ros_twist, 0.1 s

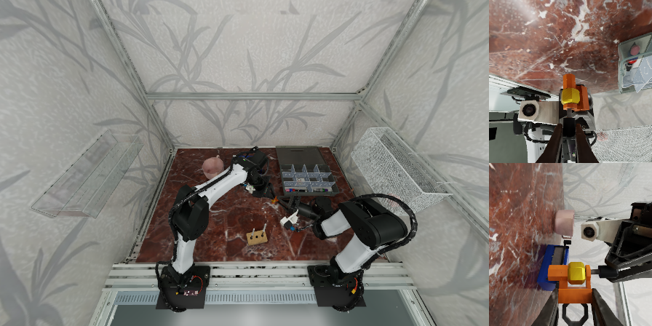R 289 -105 112, 46 89 -7, -2 9 100, 29. L 287 -68 151, -20 -64 -74, 90 -41 11, 11. Camera -45 55 798, 63 1 -77, 0 -100 -1

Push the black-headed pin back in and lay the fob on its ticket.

right_twist: {linear: {x: 0.003, y: -0.005, z: -0.009}, angular: {x: -0.02, y: 0.04, z: -0.01}}
right_gripper: {position: 0.000}
left_twist: {linear: {x: -0.001, y: 0.000, z: 0.005}, angular: {x: -0.01, y: 0.03, z: 0.00}}
left_gripper: {position: 0.000}
